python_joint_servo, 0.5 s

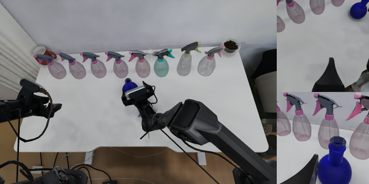R joints 54 153 -81 39 -57 -14, 415 92 117, 89 37 -26, 38 -92 -1, 97. L joints 42 80 -38 -47 47 99, 275 380 273, 51 -26 -82, -46 -89 0, 54. Camera 2 -1 850, 47 9 -88, 0 -100 -10
right.servo_j([0.943, 2.672, -1.418, 0.685, -1.003, -0.246])
right.gripper.move(0.097)
left.servo_j([0.727, 1.398, -0.668, -0.822, 0.820, 1.721])
left.gripper.move(0.054)

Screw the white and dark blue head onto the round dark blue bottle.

right.servo_j([0.958, 2.719, -1.479, 0.708, -0.976, -0.273])
left.gripper.move(0.056)
